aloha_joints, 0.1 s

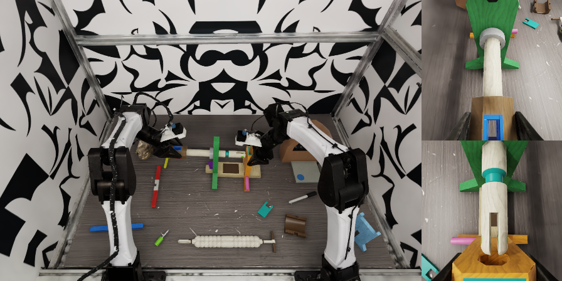R joints 17 121 106 -62 -30 -67, 411 -89 129, 2 53 -85, 100 -4 0, 68. L joints 2 126 112 -77 48 95, 422 182 151, -2 -75 -66, -100 4 -1, 48. Camera -126 59 882, 63 0 -78, 0 -100 0
[0.030, 2.204, 1.958, -1.341, 0.835, 1.654, 0.53, 0.296, 2.116, 1.846, -1.088, -0.526, -1.171, 0.75]

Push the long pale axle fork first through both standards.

[0.011, 2.200, 1.943, -1.313, 0.845, 1.630, 0.51, 0.296, 2.116, 1.846, -1.088, -0.526, -1.171, 0.73]
